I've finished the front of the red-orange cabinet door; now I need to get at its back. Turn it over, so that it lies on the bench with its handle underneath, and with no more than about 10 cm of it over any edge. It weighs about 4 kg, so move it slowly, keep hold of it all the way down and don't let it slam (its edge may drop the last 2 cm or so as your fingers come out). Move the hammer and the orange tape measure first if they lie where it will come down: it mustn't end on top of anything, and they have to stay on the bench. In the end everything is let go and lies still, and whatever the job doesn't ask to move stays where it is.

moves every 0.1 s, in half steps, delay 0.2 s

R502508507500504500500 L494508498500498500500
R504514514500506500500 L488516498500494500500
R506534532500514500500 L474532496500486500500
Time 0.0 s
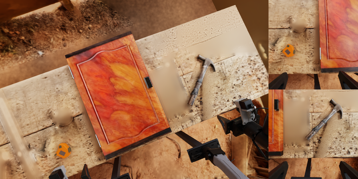C586 R611656231485589544594499533092 L447654175485587548594497535092

R509546549502520501500 L462540494503480503500
R512556565502528501494 L451546490506474506500
R514558577504532501494 L446544490510472508500
R516554579508534503500 L443536494511470510500
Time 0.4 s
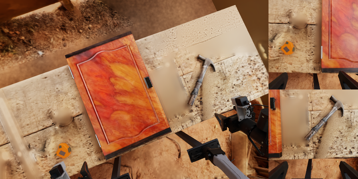C586 R611663234487590542595500530091 L444662174486589543592495540092

R517552580508534501500 L440536497511470510500
R519552580510536501500 L437540498511468512500
R520554585510536501500 L436544495511468512500
R516540565508530501500 L450524498511474512500
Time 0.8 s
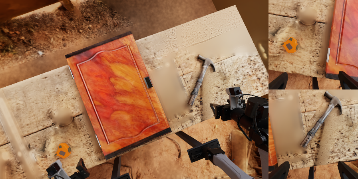C586 R613673243493591541598500517086 L438673172480589540585495552092

R518538565508530501494 L448522499511474512500
R519540568508532501494 L444526498511472512500
R522556573506536500500 L437542492509468511500
R521548558504530499500 L449530494508474509500
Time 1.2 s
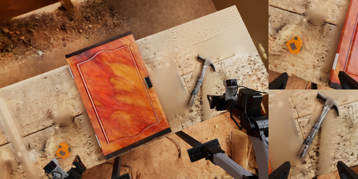C586 R614681252498590543600500505082 L431681171474589538578496562092

R523548558506530500500 L446530499507474511500
R523544565506532500500 L439538499507472511500
R524556573506536500500 L434558495504468508500
R523546558504530499500 L447546495504474506500
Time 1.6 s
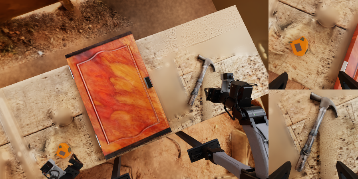C586 R615690260503591542600500494081 L425688169468588536570497571092

R524538561507530498493 L444540496506474508500
R525530563511532499493 L442534497507474511500
R525536570509532499500 L441542495503474509500
R525526563509528499500 L451536494502478507500
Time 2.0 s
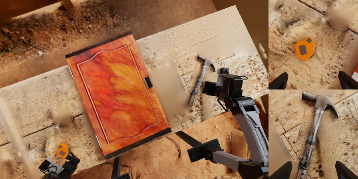C586 R617700266507592539598500483076 L419697167464588532561497579092

R524512561511526498500 L457528496504480508500
R524502554513524498500 L461520495504482508500
R521500551513522498500 L463520496504482508500
R521504545511520499500 L468520494503484505500
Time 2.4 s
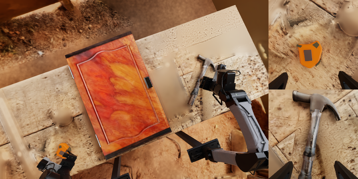C586 R618708272511592537596499473074 L414704167460587528554497584092

R521502539509518499500 L473518493501486504500
R520498536509516499500 L477512494501488504500
R520496536509516497500 L477512494501490504500
R518498535508516496500 L479514493501490504500
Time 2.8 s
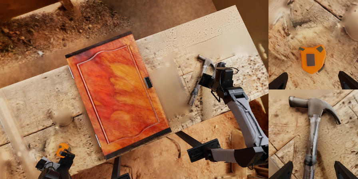C586 R619711276513592538595500468074 L411707166458587527549497587092

R520500536508516496500 L478516490499490504500
R517498531507514498500 L482516492499490504500
R516496527507512498500 L484510492499492504500
R515490524507510498500 L485506493501492504500
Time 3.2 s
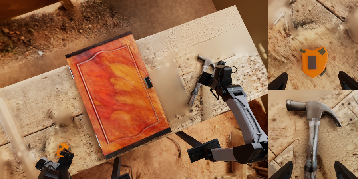C586 R619712278515591538594499465074 L409708166457586526547497588092

R515488524507508498500 L487504494499494504500
R516488522508508496500 L487504494499494502500
R516490520507508498500 L490504492499494502500
R514492515505508497500 L491504495
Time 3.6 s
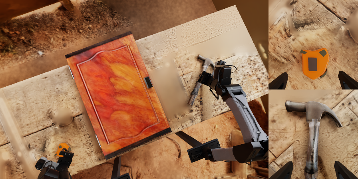C586 R619713279515591538593500464074 L409709166456586526546497589092

R511496510503506499500 L495500496
R504498506
hold
hold
